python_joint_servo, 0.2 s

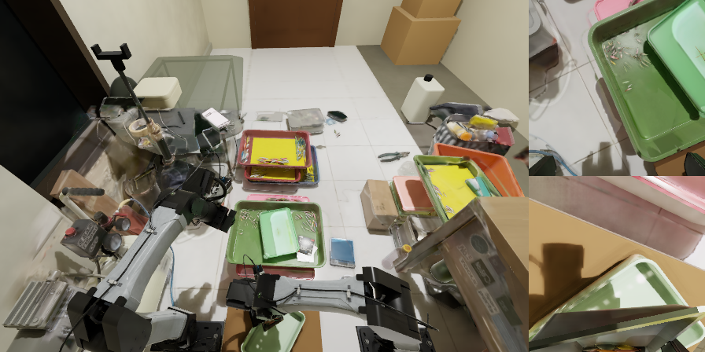R joints 81 116 86 -59 5 61, 72 63 243, 8 0 -100, 35 -94 3, 68. L joints -14 78 75 -62 5 11, 305 223 404, 39 -18 -90, -42 -91 0, 91. Camera -69 48 1041, 65 4 -76, 3 -100 -3
right.servo_j([1.411, 2.028, 1.496, -1.029, 0.083, 1.062])
right.gripper.move(0.068)
left.servo_j([-0.237, 1.369, 1.304, -1.075, 0.087, 0.185])
left.gripper.move(0.091)

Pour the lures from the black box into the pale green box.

right.servo_j([1.413, 2.018, 1.500, -1.027, 0.085, 1.066])
right.gripper.move(0.064)
left.gripper.move(0.092)
